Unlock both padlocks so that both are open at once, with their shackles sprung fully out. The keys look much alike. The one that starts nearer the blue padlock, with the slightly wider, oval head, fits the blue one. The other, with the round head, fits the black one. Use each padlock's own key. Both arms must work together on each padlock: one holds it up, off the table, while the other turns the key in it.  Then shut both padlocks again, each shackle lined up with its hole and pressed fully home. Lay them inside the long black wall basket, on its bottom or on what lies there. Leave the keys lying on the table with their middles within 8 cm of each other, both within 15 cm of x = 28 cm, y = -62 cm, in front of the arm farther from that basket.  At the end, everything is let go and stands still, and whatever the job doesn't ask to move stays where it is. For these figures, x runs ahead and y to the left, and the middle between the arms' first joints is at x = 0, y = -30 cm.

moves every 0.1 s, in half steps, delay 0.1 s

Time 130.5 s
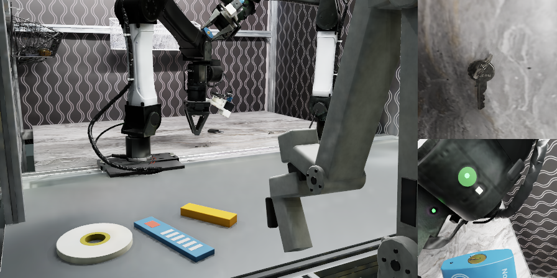C512 R498481560430549449437424514040 L490556537497600496520497402037

R514428464494490528490 L513488512504504494500
R515432468493490526490 L513488512504504494500
R517436472495492526490 L513488512504504494500
R516440474496492523490 L513488512504504494500
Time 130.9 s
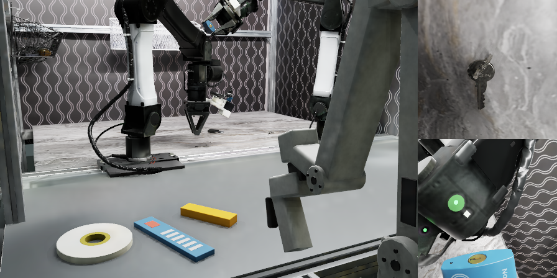C512 R499477557428544446441421514040 L490556537497600496520497402037

R514444475496492523490 L513488512504502494500
R514442475496492523490 L513490510504502494500
R514442475496492523490 L509492507
R513446478498492522490 L506494504
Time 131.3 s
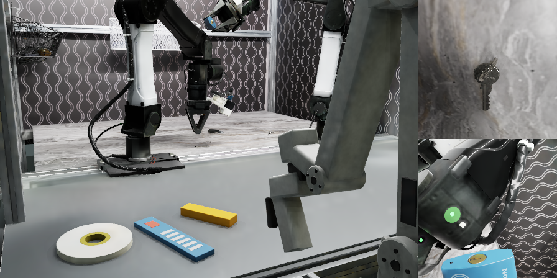C512 R500474555427541445443419515040 L491555538498600497519498402037

R512450480499492520490 L506494504
R511456485498494518490 L506494504
R509458486498494518490 L506494504
R510458487498494518490 L506494504
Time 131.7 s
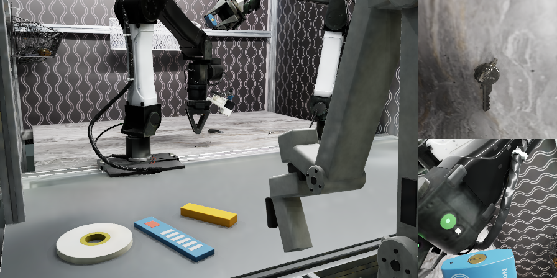C512 R500473554427539444445418515040 L491555538498600497519498402037

R512458487498494518490 L506494504
R512458487500494517490 L506494504
R512458487500494517490 L505496502
R510458487500494517490 L504498500
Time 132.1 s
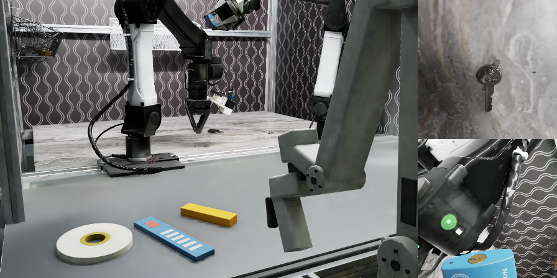C512 R500473554427539444445418515040 L491555539499600498519498402037

R512458487500494517490
R510458487500494517490
R510458487500494517490
R510458487500494517490
R510458487500494517490
R510458487500494517490
R510462487500494515490
R508470493500496511490
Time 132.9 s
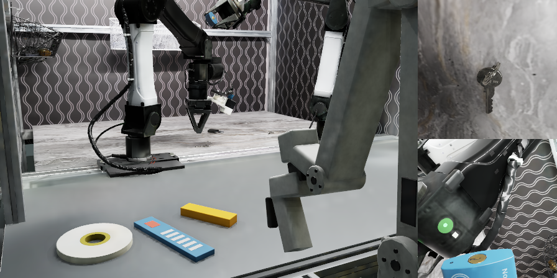C512 R501471554427537443447416514040 L491554539499600498518498402037

R503480497500498506490
R500488500
R498490501
R498490501
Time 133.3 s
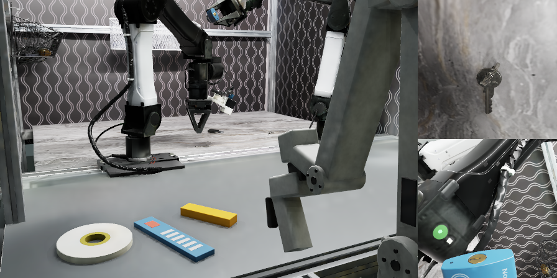C512 R502469553426535442449415514040 L492554539499600498518499402037

R498490501
R498490501
R498490501
R498490501
R498492501
R498494501
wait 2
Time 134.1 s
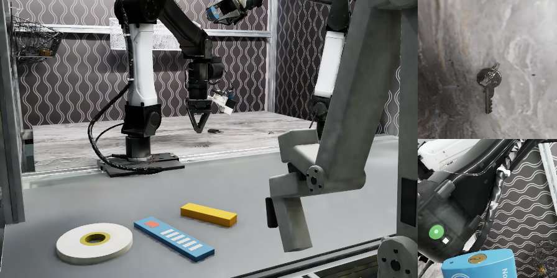C512 R501468553426534442450414513040 L492554539499600498518499402037

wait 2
L511516502
L522528502
L520530503
L518540502
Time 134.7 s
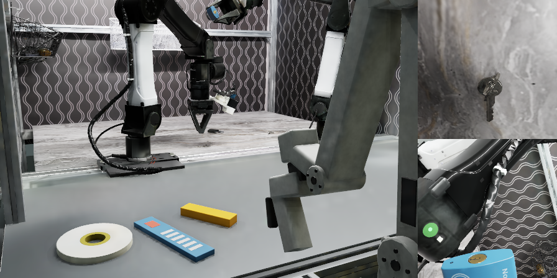C512 R502467553426534442450414513040 L494555539501600500517500401037

L513540501497496503500
L514542497495496504500
L507538495495496504500
L500536496495496504500
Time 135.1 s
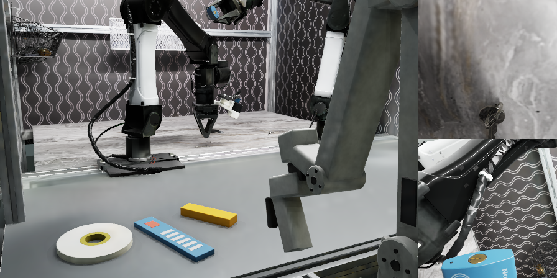C512 R502467553426534442450414513040 L497558540501600501517500401037

L498536494495496504500
L495534493495498504500
L494536490494498507500
L492536490493498505500
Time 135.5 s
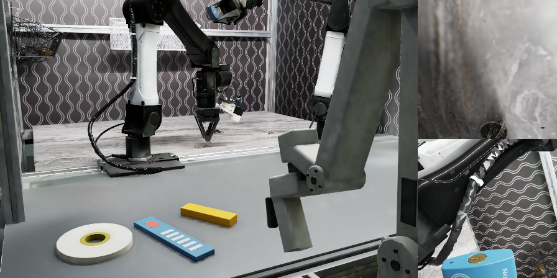C512 R501467553426534442450414513040 L498561541501600501517501402037

L492534490493498505500
L490528491495498504500
L491524493495498504500
L491520493495498504500
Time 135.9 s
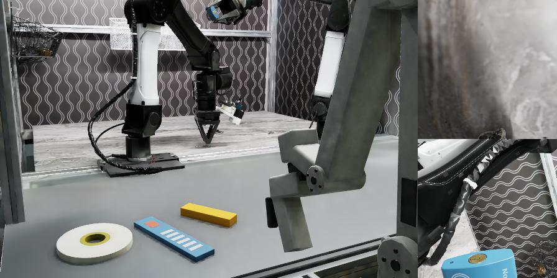C512 R501468553426534442450414513040 L498563541501600501517501402037

L490520491494498507500
L490520491494498507500
L489520489494498507500
L490518491494498507500
L490518491494498507500
L490518491494498507500
L490518491494498507500
L490518491494498507500
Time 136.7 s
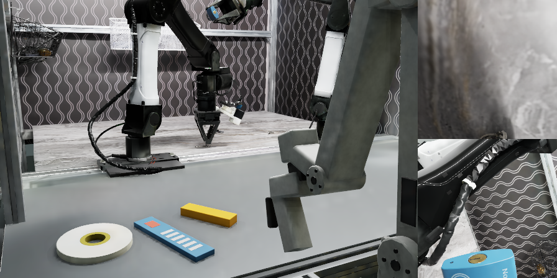C512 R501468553426534442450414513040 L498563541501600501517501402037

L490516491495498504500
L493510492
L494506496
L497502499
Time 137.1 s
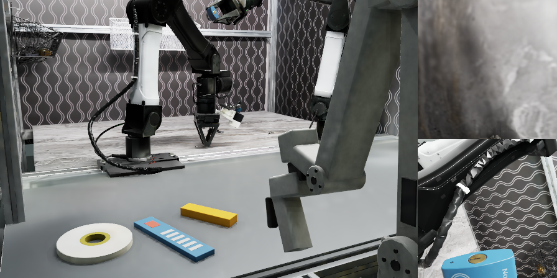C512 R501468553426534442450414513040 L498565540500600499518499402037

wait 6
L498506501
L498510501
L498512501
L498514501
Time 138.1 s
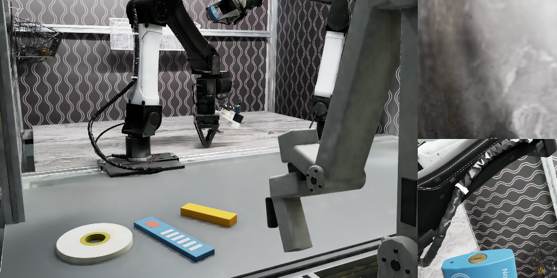C512 R501468553426534442450414513040 L497566539500600499518499402037

L501510502
L501506502
L501506502
L501506502
L501506502
L501506502
L501506504
L501506502
L501506502500500500463
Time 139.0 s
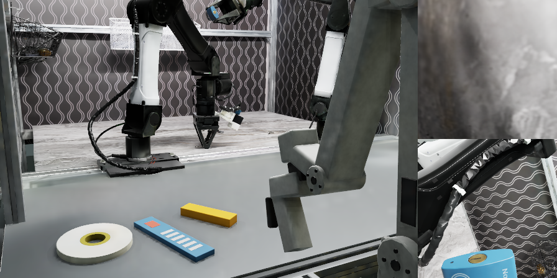C512 R501468553426534442450414513040 L497566539499600498518499402037

L501506502500500500463
L498506501498500501483
L497506499498500501483
L497506499498500501483
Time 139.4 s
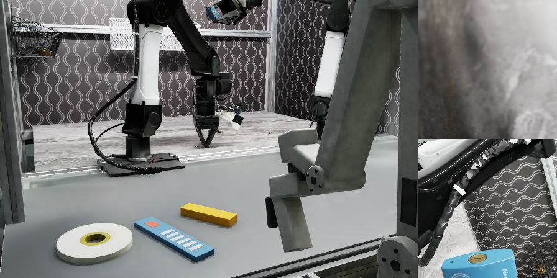C512 R501468553426534442450414513040 L497566540500600499518499402017

L499506498
L499506498
L499506498
L497506499
L497506499
L498506501
L499506498
L499506498
R493526505500504506490 L500478500
R487550510501508513490 L498448501
R490546508500506511490 L500424500504502499490
